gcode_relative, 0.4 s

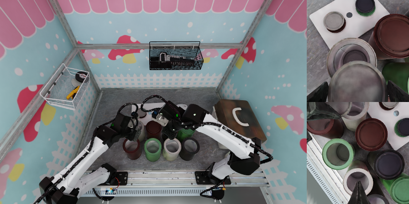R 179 -15 266, 20 32 -93, 85 -53 0, 0. L 229 169 181, 50 -29 -82, -51 -86 0, 88. Camera -115 47 878, 63 0 -78, -1 -100 0

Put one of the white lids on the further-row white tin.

T2 G91 G1 X19.2 Y-2.5 Z-0.3 A0.8 B1.3 C1.2 S86.5
